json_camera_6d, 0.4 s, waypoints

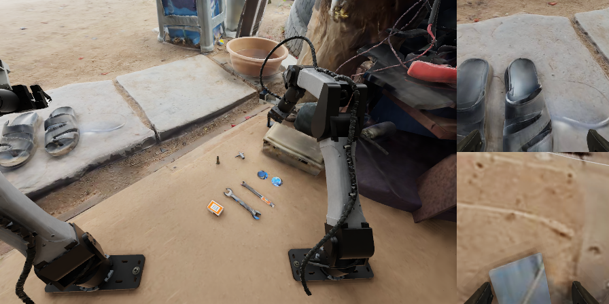R 198 -132 829, -25 50 83, 64 -56 52, 68. L -597 -150 577, -26 -20 94, 94 -27 20, 93. Camera 541, 5 -66 -75
{"right": {"position": [0.198, -0.132, 0.829], "rotation": [-0.727, -0.662, 0.181, 0.641, -0.560, 0.525], "gripper": 0.068}, "left": {"position": [-0.597, -0.150, 0.577], "rotation": [-0.217, -0.939, -0.265, 0.940, -0.275, 0.204], "gripper": 0.093}}

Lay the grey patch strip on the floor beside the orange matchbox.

{"right": {"position": [0.194, -0.125, 0.831], "rotation": [-0.730, -0.657, 0.189, 0.635, -0.550, 0.542], "gripper": 0.059}, "left": {"position": [-0.597, -0.150, 0.577], "rotation": [-0.217, -0.940, -0.265, 0.940, -0.274, 0.204], "gripper": 0.093}}
